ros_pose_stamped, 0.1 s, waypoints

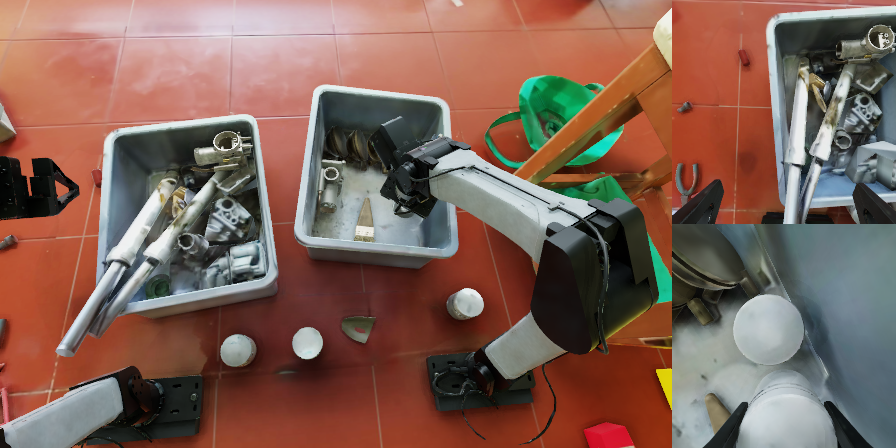R 352 -215 81, 29 -25 -93, -59 -81 3, 55. L 272 357 310, 43 -1 -90, 3 -100 2, 95. Camera 40 -2 719, 38 -7 -92, -8 -100 5
right_pose: {position: {x: 0.3521, y: -0.2150, z: 0.0806}, orientation: {x: 0.934, y: -0.302, z: 0.178, w: 0.074}}
right_gripper: {position: 0.0552}
left_pose: {position: {x: 0.2718, y: 0.3568, z: 0.3102}, orientation: {x: 0.975, y: 0.017, z: 0.221, w: 0.007}}
left_gripper: {position: 0.0946}

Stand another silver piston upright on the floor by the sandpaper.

right_pose: {position: {x: 0.3484, y: -0.2177, z: 0.0987}, orientation: {x: 0.931, y: -0.303, z: 0.189, w: 0.073}}
right_gripper: {position: 0.0148}
left_pose: {position: {x: 0.2717, y: 0.3568, z: 0.3102}, orientation: {x: 0.975, y: 0.017, z: 0.221, w: 0.007}}
